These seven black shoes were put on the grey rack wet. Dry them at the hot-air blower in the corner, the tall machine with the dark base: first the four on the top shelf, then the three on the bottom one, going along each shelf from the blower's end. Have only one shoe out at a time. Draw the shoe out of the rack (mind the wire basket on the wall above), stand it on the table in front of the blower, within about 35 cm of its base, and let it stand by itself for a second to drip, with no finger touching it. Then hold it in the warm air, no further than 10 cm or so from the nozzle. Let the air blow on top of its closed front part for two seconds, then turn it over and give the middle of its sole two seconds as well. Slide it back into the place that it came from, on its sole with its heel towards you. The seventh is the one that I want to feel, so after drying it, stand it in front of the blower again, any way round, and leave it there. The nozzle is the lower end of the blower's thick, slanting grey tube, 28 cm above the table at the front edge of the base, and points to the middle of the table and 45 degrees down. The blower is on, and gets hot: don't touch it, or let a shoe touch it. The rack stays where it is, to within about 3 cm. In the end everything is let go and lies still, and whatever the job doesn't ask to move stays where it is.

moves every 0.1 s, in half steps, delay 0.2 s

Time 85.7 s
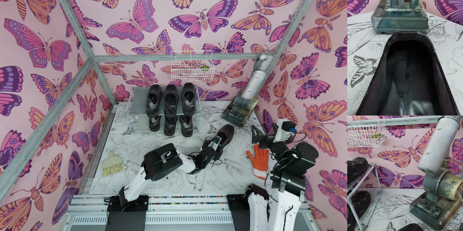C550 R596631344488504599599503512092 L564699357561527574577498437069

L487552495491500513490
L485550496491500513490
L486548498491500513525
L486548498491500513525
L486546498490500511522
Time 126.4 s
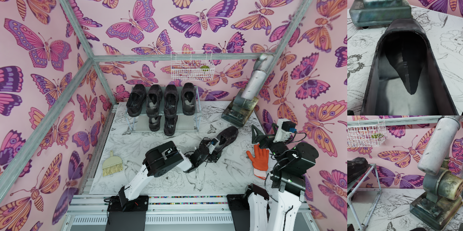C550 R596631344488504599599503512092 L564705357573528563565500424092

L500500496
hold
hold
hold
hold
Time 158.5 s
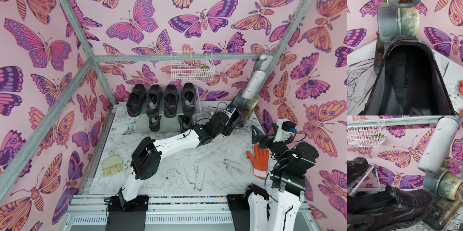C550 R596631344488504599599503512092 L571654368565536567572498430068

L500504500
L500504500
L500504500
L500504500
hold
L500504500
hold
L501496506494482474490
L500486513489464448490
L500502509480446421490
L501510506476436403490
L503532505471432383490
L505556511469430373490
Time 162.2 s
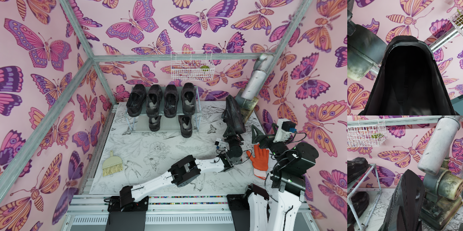C550 R596631344488504599599503512092 L584676372511486598429430497068

L496486500
L494488501
L494488501
L494488501
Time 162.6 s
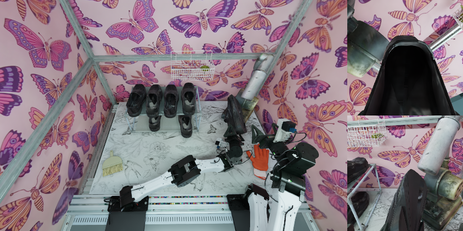C550 R596631344488504599599503512092 L585676372512485598429430498068

L494488501
L494488501
L496490500
L496490500
L496490500
L496492500
L496492500
L496492502
L498490501
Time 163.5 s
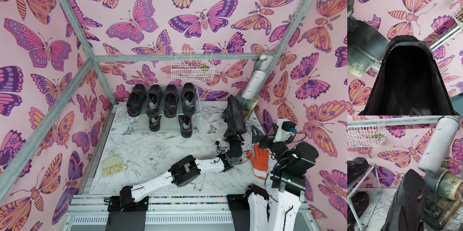C550 R596631344488504599599503512092 L585676372512485598429430498068

L498492501
L498492501
L498494501
hold
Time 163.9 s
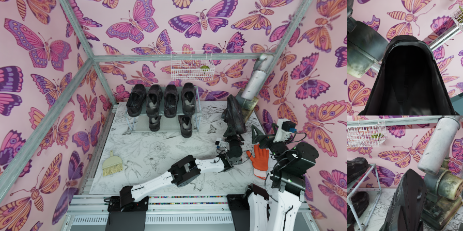C550 R596631344488504599599503512092 L584675372512485598428430498068

hold
hold
L501504502
L501504502
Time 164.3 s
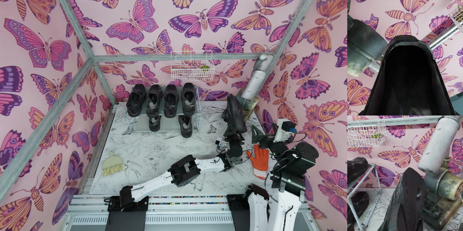C550 R596631344488504599599503512092 L584674372511484598428431497068

L501504502
L501504502
L500504500
L500504500
L500504500
L491514491494496525490
L480524481491492551490
L460536462488490581490
L446538446485492600490
L424536428483498619490
L410536419482502630490
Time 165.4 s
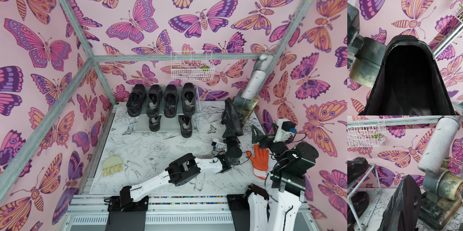C550 R596631344488504599599503512092 L580679369512493599449414500068

L390534413483510641490
L376536411484516647490
L357538409483524652490
L348538404483530654490
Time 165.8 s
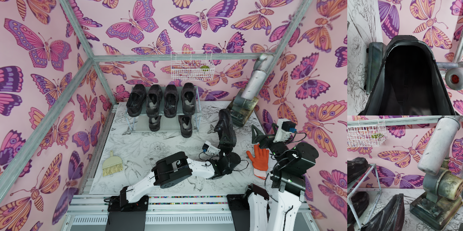C550 R596631344488504599599503512092 L566681355518511598508401509068

L340534405483536652490
L332530407486540648490
L326528419491542644490
L322526427494544640490
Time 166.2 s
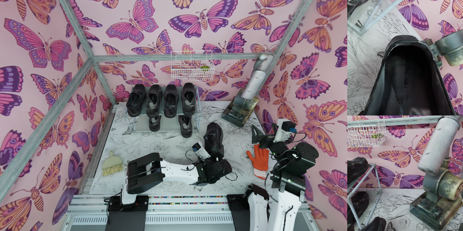C550 R596631344488504599599503512092 L546679340524533591568427509068

L320522444502542639490
L319516455508542638490
L324508488523536633490
L331500518535530630490
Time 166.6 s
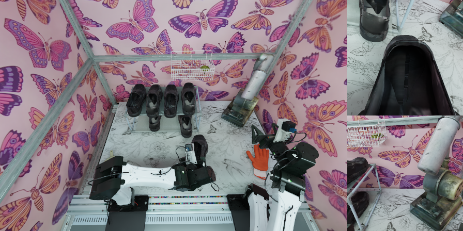C550 R596631344488504599599503512092 L523676327524551582595472489068

L356502566544508603490
L381502603550486578490
L412504626553470546490
L441502628549464519490
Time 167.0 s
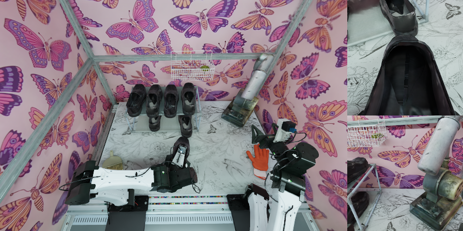C550 R596631344488504599599503512092 L503676328516554583595515471068

L469496617544468499490
L483496610539470488490
L488506605534474484490
L488514605531478481490
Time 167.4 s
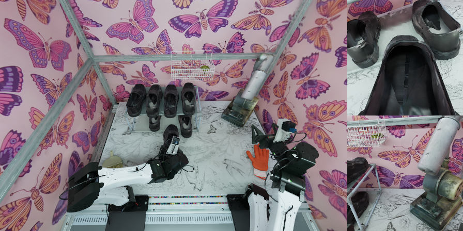C550 R596631344488504599599503512092 L494679345504541591596524485068

L490522600526482481490
L493528592523488483490
L495528582519492484490
L491530575518494487490
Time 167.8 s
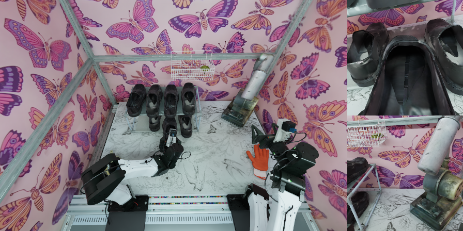C550 R596631344488504599599503512092 L493683361499530595599515497068

L490528567517494490490
L490526562515494490490
L491522560515494490490
L493516559517496490490
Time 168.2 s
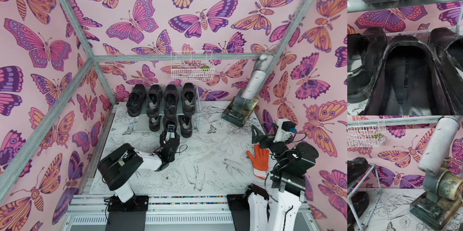C550 R596631344488504599599503512092 L492688372499525597600509499068

L495512560517496490490
L495512560519498489490
L495510560519498489490
L495510560518500487490
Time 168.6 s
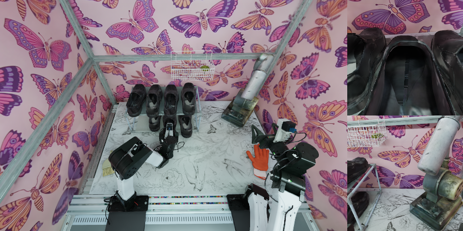C550 R596631344488504599599503512092 L490692380500522598600505499068

L492504562521500488490
L492500563521502488490
L491510551517500490490
L491524537514498493490
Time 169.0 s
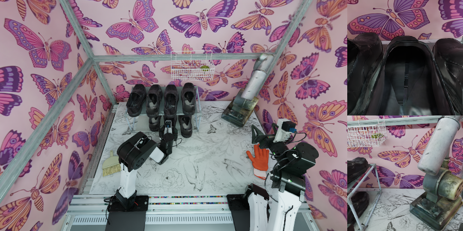C550 R596631344488504599599503512092 L490694389503517599600501497068

L493536519507496497490
L494546510503496501490
L489560501493496508490
L487574495486496513490
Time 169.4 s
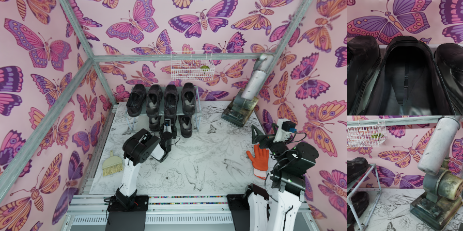C550 R596631344488504599599503512092 L489698393504514599600499496068

L483576493483496515526
L481588489479496517526
L482580471481494516523
L480578454482492513500
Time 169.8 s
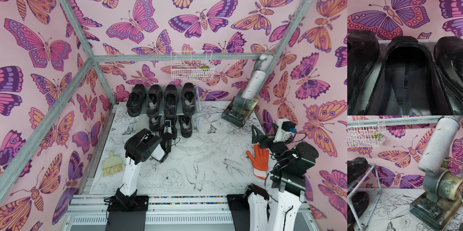C550 R596631344488504599599503512092 L489700393505514599600500495080

L480582416477500513500
L480580388476504514500
L437542377476506509500
L398500383479504501500
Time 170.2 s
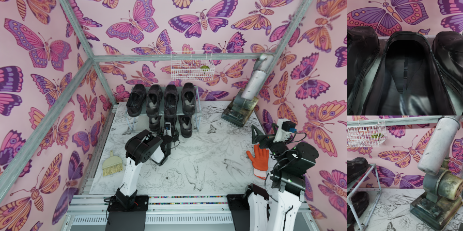C550 R596631344488504599599503512092 L489703387507517598600501493092

L366474433487492500500
L361474482492482502500
L392506505487482506500
L418538499479486512500
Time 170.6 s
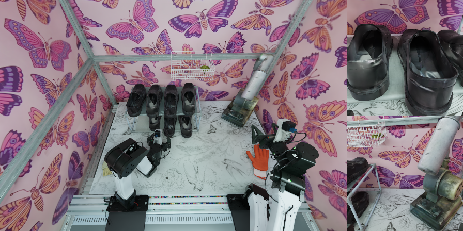C550 R596631344488504599599503512092 L475692372508515599600496492092

L455564488474494515500
L475576485472498516500
L486584485469498515500
L489584485469498515500
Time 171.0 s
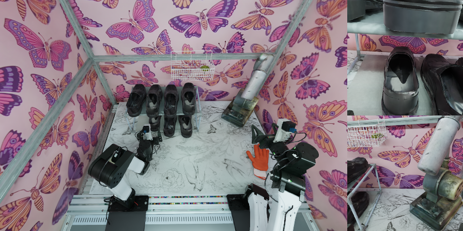C550 R596631344488504599599503512092 L464683375502508600600493499092

L486582485471496514500
L485578487473496513500
L486570489477496511500
L489554492482496509500
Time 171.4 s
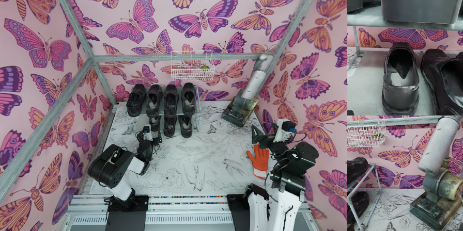C550 R596631344488504599599503512092 L464686374502512599600494498092

L493530494490498507500
L495510498
L496500500
hold
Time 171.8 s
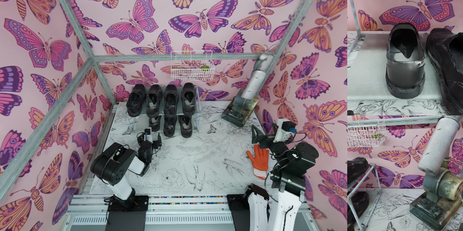C550 R596631344488504599599503512092 L463693373501521598600499499092

hold
hold
L500502522505500497500
L504506545512502497500
L505534575510502498500
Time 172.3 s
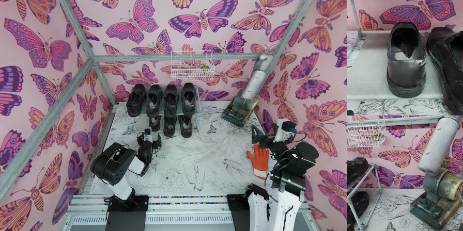C550 R596631344488504599599503512092 L462694373501522598600500499092

L511546599510506498500
L517534609512508497500
L518518609512508497500
L522492593513508494500
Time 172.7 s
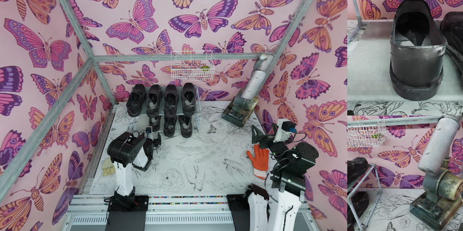C550 R596631344488504599599503512092 L460706383497526597600502503092

L522484578511508495500
L518486556507508497500
L514492544504506498500
L513498527502506499500
